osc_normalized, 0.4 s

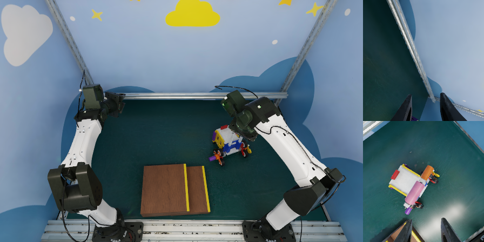R 311 -206 285, 42 -27 -87, -59 -80 -4, 40. L 483 311 295, 84 -26 -47, 42 -22 88, 35. Camera -126 36 892, 63 1 -78, 0 -100 -1

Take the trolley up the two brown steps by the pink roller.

[0.001, -0.027, -0.010, -0.082, 0.141, 0.425, 0.12, 0.000, 0.000, 0.000, 0.000, 0.000, 0.000, 0.25]
